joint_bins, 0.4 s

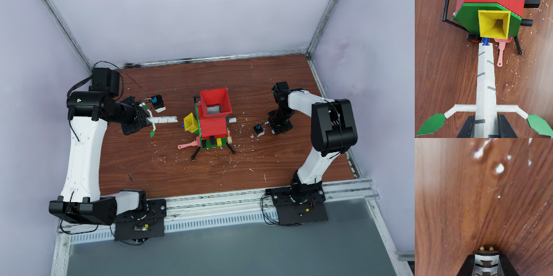R joints 4 99 58 -48 -1 -102, 285 -281 18, 1 1 -100, 96 27 1, 20. L joints -8 71 90 -87 20 68, 221 217 290, 32 -39 -86, -94 -22 -25, 20. Camera -199 45 936, 46 -2 -89, -9 -100 -2

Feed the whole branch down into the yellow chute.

128 128 128 128 128 129 43 96 107 125 141 143 105 21
